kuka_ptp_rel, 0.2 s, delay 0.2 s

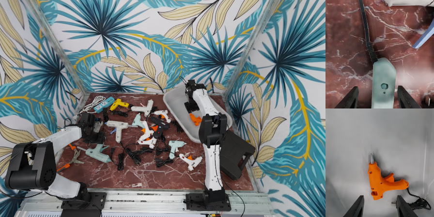R joints 7 137 129 -73 14 -10, 503 -280 97, 18 -22 -96, 27 -93 26, 47. L joints 3 91 49 -32 1 5, 311 317 37, 26 0 -97, -4 -100 -1, 53. Camera -65 -66 832, 62 -1 -78, 1 -100 1

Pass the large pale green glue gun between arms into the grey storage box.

R: PTP_REL {A1 0.30, A2 -0.27, A3 2.17, A4 -2.50, A5 0.09, A6 0.33}
R: GRIP(47.4)
L: PTP_REL {A1 0.14, A2 0.06, A3 0.08, A4 -0.06, A5 0.17, A6 0.15}
L: GRIP(53.7)
